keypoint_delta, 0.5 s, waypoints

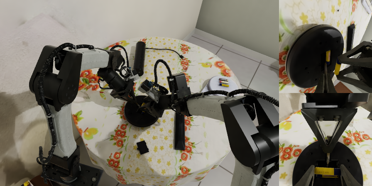R 20 636 443, -76 56 31, 38 0 92, 44. L -23 638 463, 61 75 -25, 69 -66 -29, 5. Camera 712, 0 78 62, 100 0 0

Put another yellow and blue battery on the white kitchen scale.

R524480501513509531520512505 L494495502497504503503497500
